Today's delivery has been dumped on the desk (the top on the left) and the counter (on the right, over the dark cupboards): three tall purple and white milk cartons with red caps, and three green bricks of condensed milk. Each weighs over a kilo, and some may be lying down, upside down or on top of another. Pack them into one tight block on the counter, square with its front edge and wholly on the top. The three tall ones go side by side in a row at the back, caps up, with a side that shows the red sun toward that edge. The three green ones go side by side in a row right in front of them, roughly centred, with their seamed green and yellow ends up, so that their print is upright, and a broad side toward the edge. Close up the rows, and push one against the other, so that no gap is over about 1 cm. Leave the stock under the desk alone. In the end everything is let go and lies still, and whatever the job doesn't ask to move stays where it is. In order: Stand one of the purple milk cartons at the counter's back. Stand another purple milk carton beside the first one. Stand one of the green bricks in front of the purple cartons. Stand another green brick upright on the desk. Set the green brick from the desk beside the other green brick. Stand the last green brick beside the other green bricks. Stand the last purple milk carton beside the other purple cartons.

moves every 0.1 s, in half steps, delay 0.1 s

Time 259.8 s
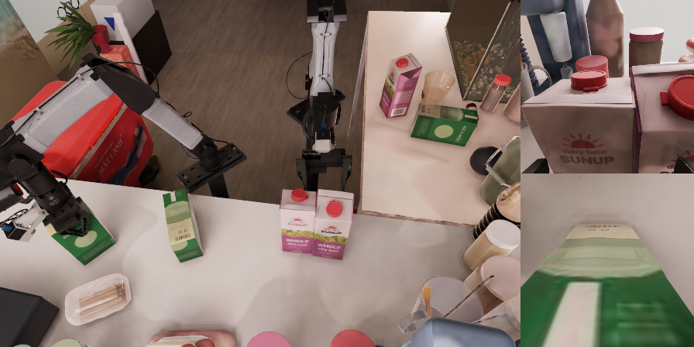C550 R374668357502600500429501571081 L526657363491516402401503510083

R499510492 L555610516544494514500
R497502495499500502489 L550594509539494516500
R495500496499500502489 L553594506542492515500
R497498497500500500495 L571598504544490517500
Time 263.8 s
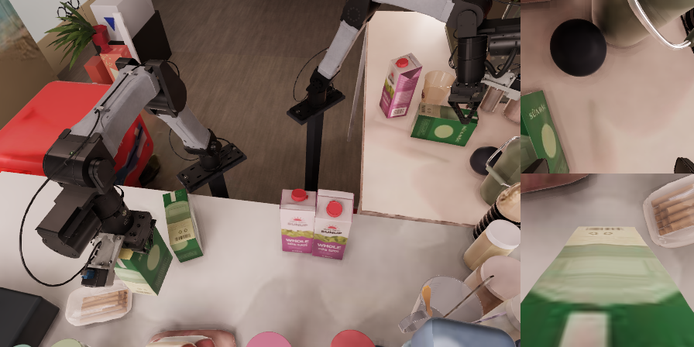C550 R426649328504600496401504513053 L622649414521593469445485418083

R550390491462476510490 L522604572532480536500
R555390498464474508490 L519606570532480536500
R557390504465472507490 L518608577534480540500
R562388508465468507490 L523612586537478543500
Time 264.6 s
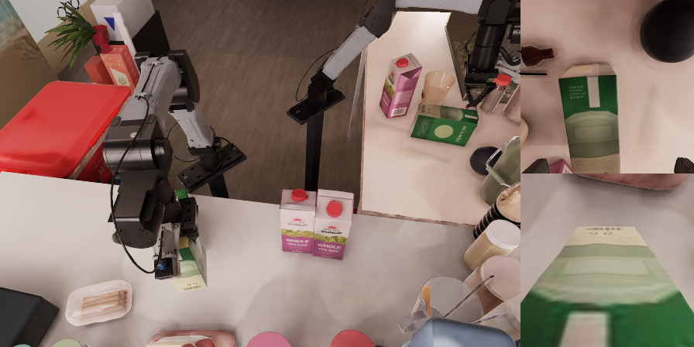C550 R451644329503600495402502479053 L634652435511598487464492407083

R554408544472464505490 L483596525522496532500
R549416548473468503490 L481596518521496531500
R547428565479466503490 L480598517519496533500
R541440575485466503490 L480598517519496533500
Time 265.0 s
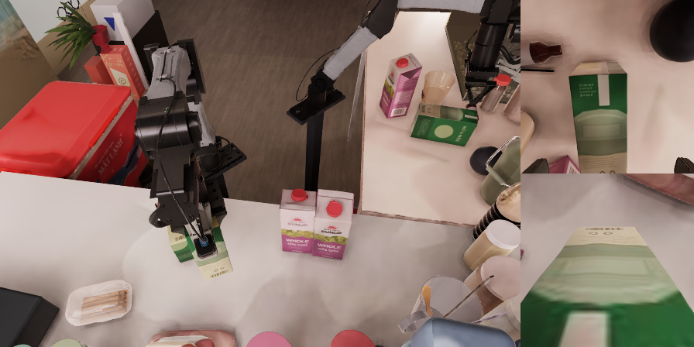C550 R462639333503600493408500461053 L634653437511599489466493406083

R534448580488468505490 L480598517519496533500
R531456583489468504490 L484588515518498529500
R526460583487468502490 L488570511513498522500
R522464588489468504490 L491548508508498515500
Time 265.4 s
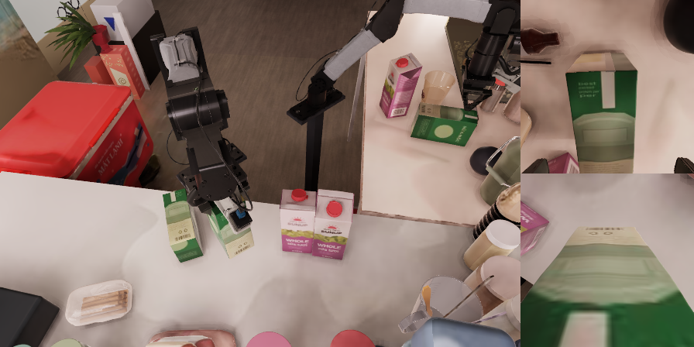C550 R471638345502600497417500445053 L633660438503600494466495406083

R509464566487478502490 L490530505505498510500
R509468563486478501490 L495516503503498505500
R510476567489478501490 L496508502
R516482580490474502490 L497506500
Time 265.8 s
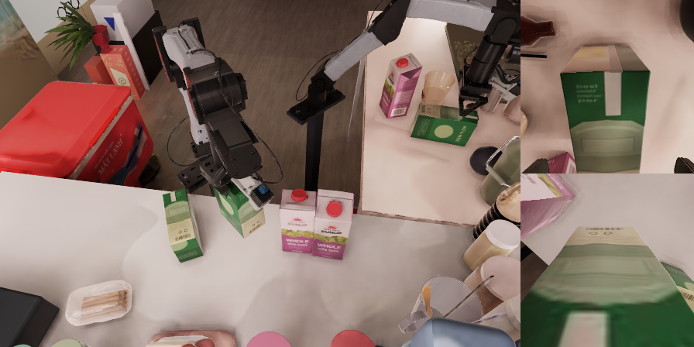C550 R476639356499600500425500433054 L632664439498600497467496406083

R512478566490478499490
R512482566491478498490
R513488567491478498490
R518494577492474501490
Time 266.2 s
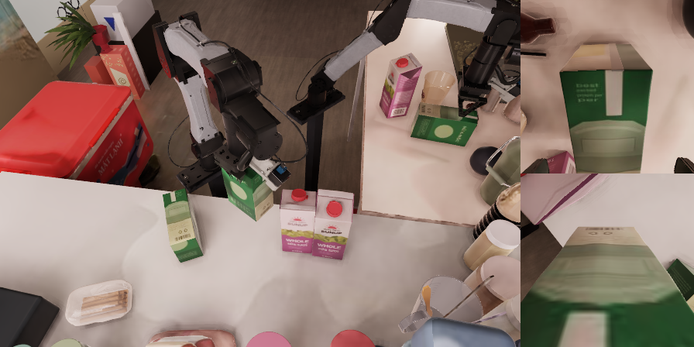C550 R481641367497600502437500423054 L632665439497600497468496405083

R513490559490482496490
R520494550488482495490
R530500547488480495490
R539506553489476498490
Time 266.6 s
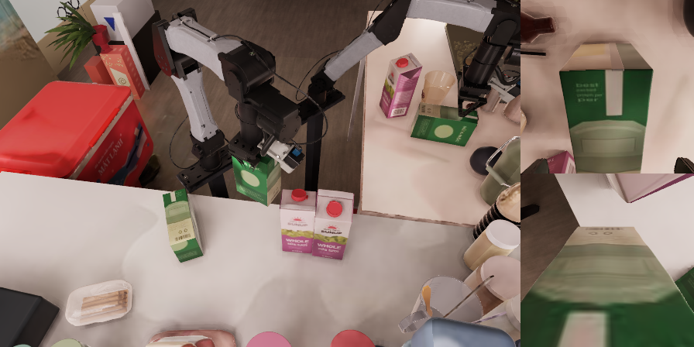C550 R487644377494600503450499414054 L632665439497600497468496405083

R524498539493486496490
R530502521488486495490
R543508505485484495490
R560518501483478498490
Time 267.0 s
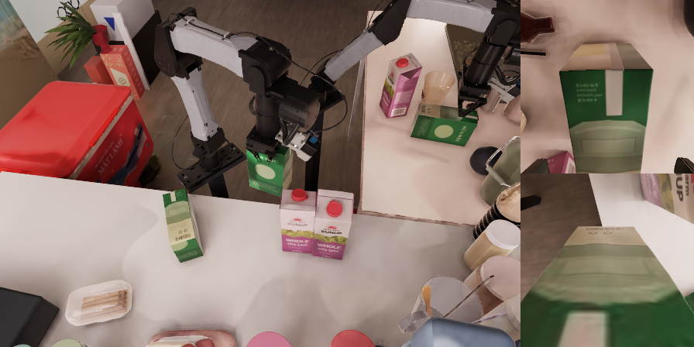C550 R495647384494600500462498408055 L632665439497600497468496405083

R540514500487484499490
R535512488486486501490
R529506475483488498490
R535506469482488500490
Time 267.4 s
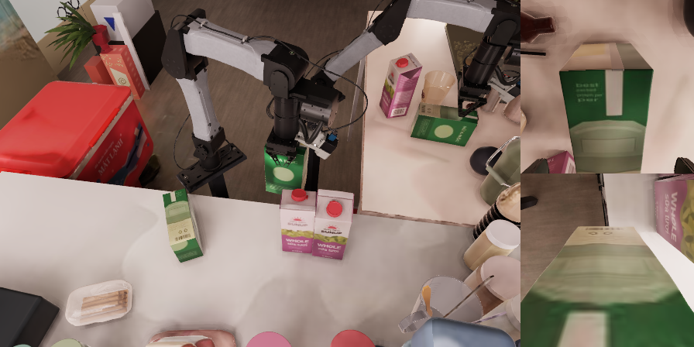C550 R505652385494600497473495404055 L632665439497600497468496405083

R533502471481488497490
R526494473483488498490
R521482473483490496490
R516478472481492494490
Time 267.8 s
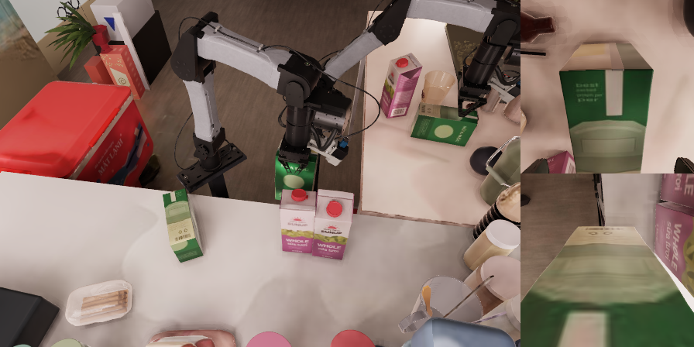C550 R509657384493600495477493403055 L632665439497600497468496405083

R518474470482492493490
R522472469481492491490
R521472470482492493490
R523470470481492491490
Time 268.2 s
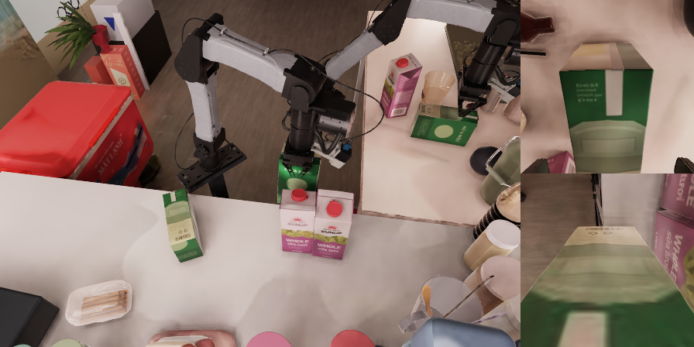C550 R511659383491599493481492402055 L632665439497600497468496405083

R525466468481494489490
R521462470481496489490
R515458471482496490490
R514456472482496490490
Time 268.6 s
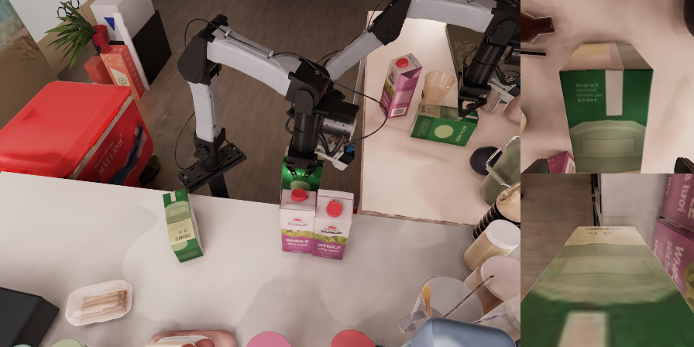C550 R513661382491599492483491402055 L632665439497600497468496405083

R514456472482498490490
R512456474482498490490
R512456474484498488490
R508462478485498490490
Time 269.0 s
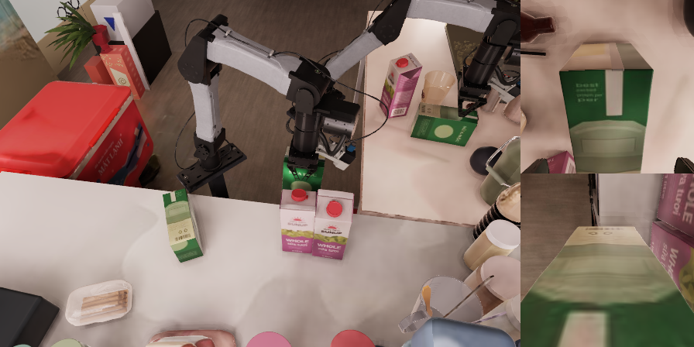C550 R514660381492599490483489402055 L632665439497600497468496405083

R503470484490500494490
R498478490492500493490
R500480494495500493490
R497484497497500495490
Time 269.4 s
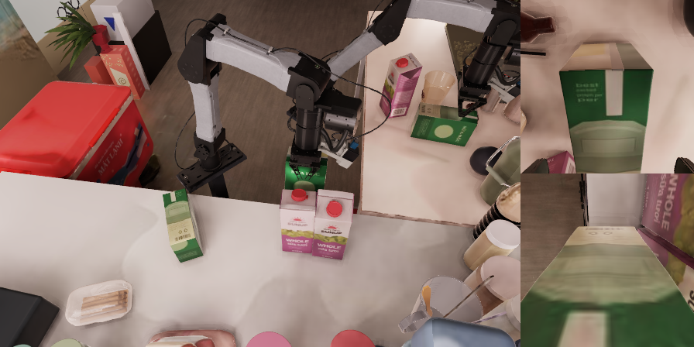C550 R515657379494599486484485402055 L632665439497600497468496405083

R498490499
R498494499
hold
hold
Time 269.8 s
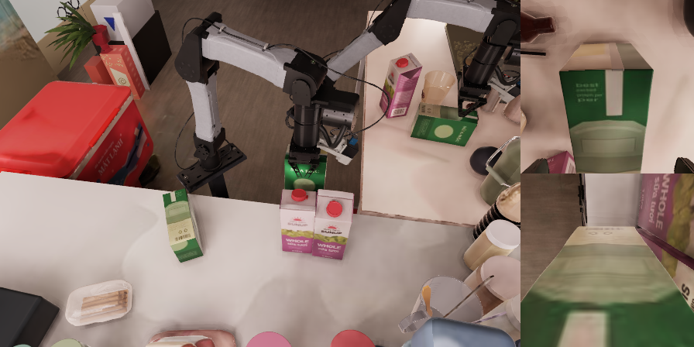C550 R515655379496599485484484402055 L632665439497600497468496405083

hold
R497510492
R493520483500504500490
R491534479
R485546481
R476558487503500508490
R473560495505500512490
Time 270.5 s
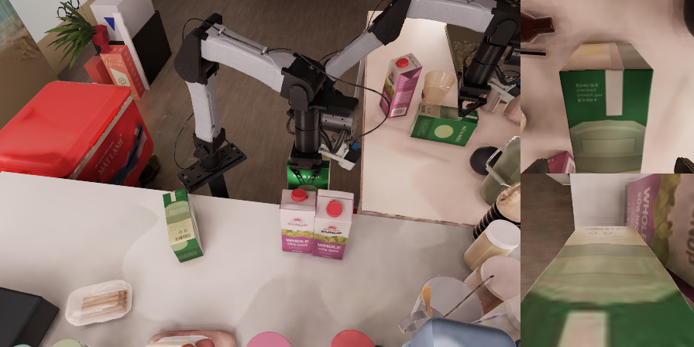C550 R516657375500598482482482403055 L632665439497600497468496405083

R476552497504500511490
R481548497503500508490
R480548496503500508490
R478546494505502510490
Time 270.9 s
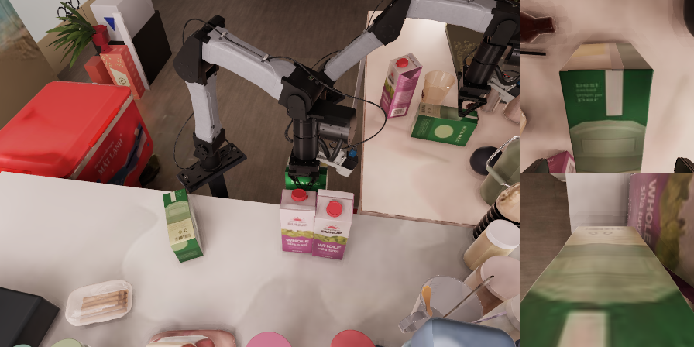C550 R515661374500598483483483403056 L632665439497600497468496405083

R476546495504502511490
R478546494502504510490
R477550493502504510490
R476544495502504513490
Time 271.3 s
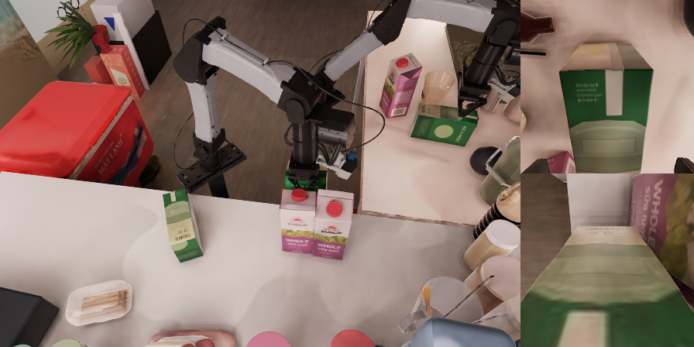C550 R515664374501599483484484403056 L632665439497600497468496405083

R476538495502504513490
R476534495501504511490
R477536496501504511490
R477536496502504513490
R477534496502504513490
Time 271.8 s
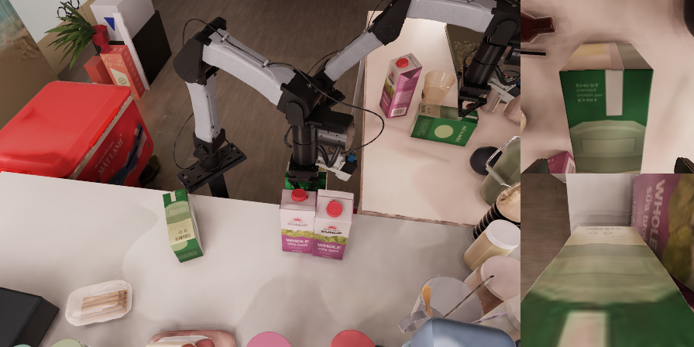C550 R515665374501599484484484403056 L632665439497600497468496405083

R478528494501504511490
R484524494499504510490
R488518495499502507490
R492512493499502507490
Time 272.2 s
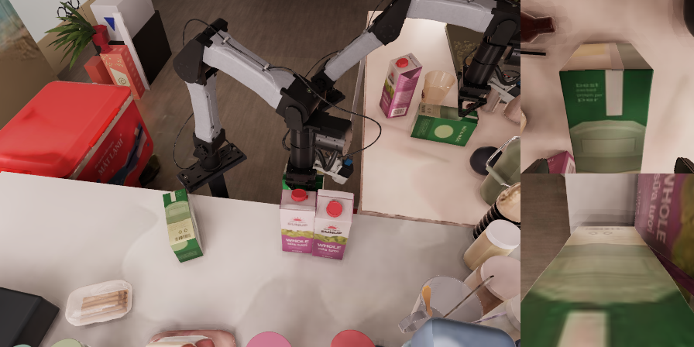C550 R513667374498599485484485403056 L632665439497600497468496405083

R494508495
R495504493
R497502495
R497502495
R497502495
R497502495
R497502495
R497502495
R497502495
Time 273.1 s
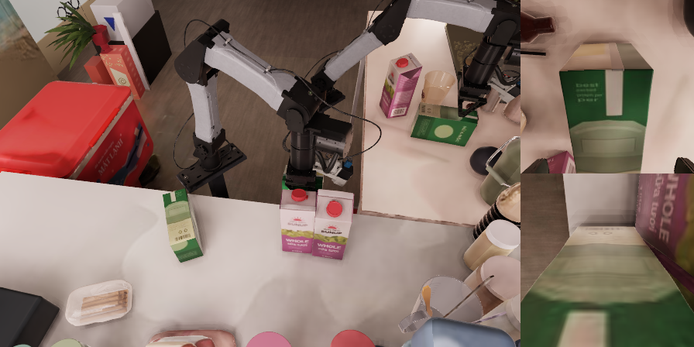C550 R513668374497599485483485403055 L632665439497600497468496405083

R498502496
R498502496
R497502497
R497502497
R497502497
R497502497
R497502497
R497502497
R499502504499500502518 L503506500500500503500
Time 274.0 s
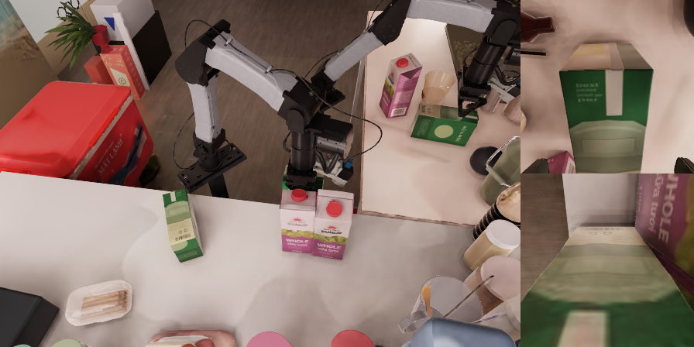C550 R513668374496599485484485403055 L632665439497600497468496405083

R501504511499498502518 L504514498503500505500
R501504511499498502515 L497536503507498514500
R514510536515496495500 L492550506508498518500
R520498541519496490500 L486558507508498518500
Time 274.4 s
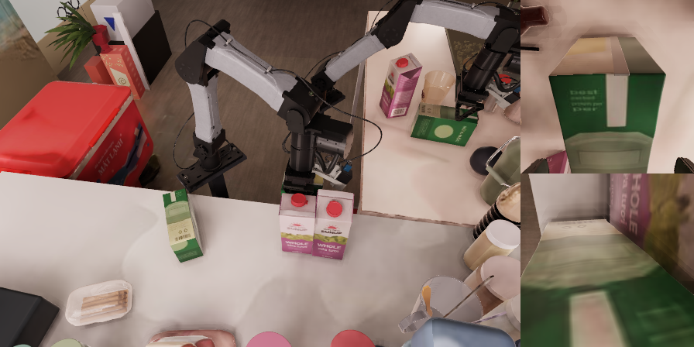C550 R511667370492597476484475405072 L631670440490600500468497405083

R524484539519496487500 L483562507508498515500
R526466541520496489500 L486558504503498508500
R529450543520496486500 L494556500
R531440543520496483500 L501540498498498496500
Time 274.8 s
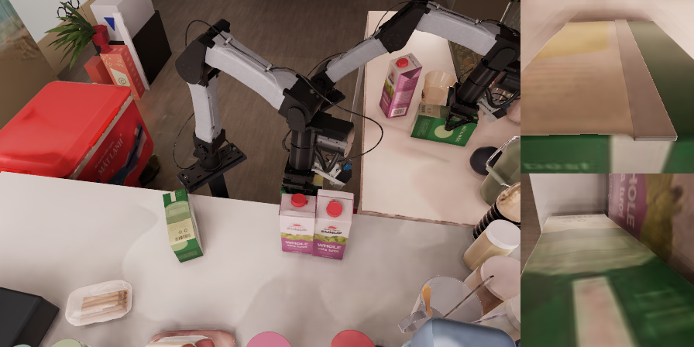C550 R510663369489596476484474405072 L628682441482598504468498405083

R533446550524494481500 L504528495
R530436557524496478500 L503510497
R526426562522496477500 L505498497
R502430565521502473514 L507496498498498496495
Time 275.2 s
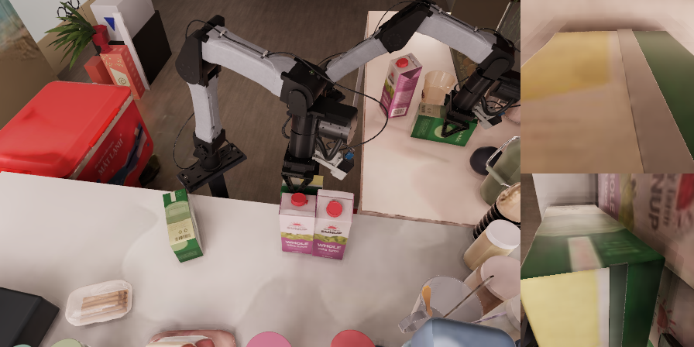C550 R509654370488596476484475405072 L627686441482598504468498405083

R482436569521510470514 L507494498498498496495
R464444575523514470507 L505494497
R481470574528510474500 L505494497
R475490571531512474500 L504494498498500496492
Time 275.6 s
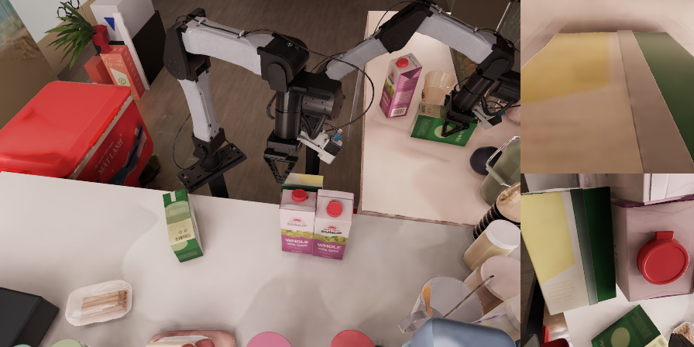C550 R502642371491595471475470408085 L628686441482598504468498405078

R462504571532514475500 L503494500498500496492
R443508572534520474500 L501492498
R463510574534512474500 L501490498
R467524569534512474500 L503488500500500497460
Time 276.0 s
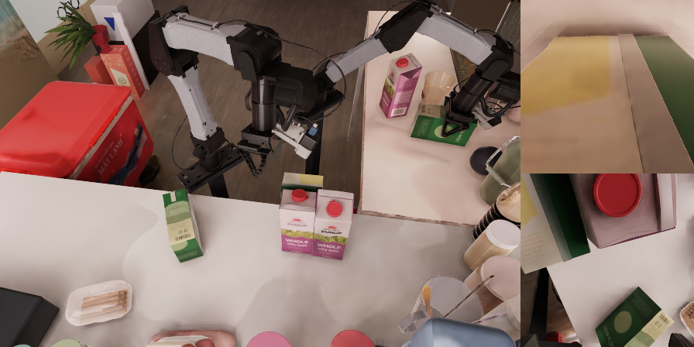C550 R488636371493595468459468414086 L628687441482598504469498405071

R465538565536514473500 L503488500500500497460
R455544561536518471500 L503490497497500497460
R486536562533508468500 L503490497497502497460
R493540557531504464500 L501490498498502499460
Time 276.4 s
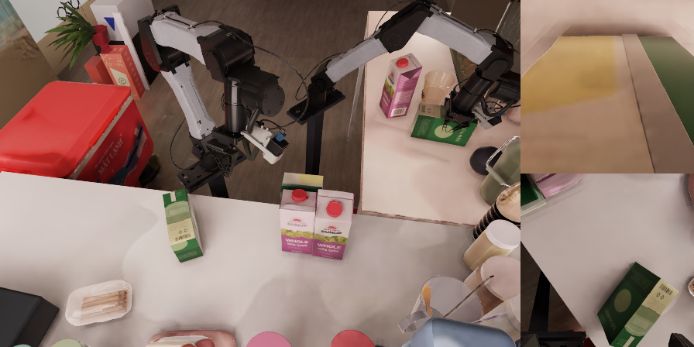C550 R475637371490595469446469422086 L628687441483598505469499405054

R489550552531506464500 L501490498498500499460
R477556551531510461500 L503492497498500499460
R481556550528508458500 L504480498
R486558546525506456500 L505468497
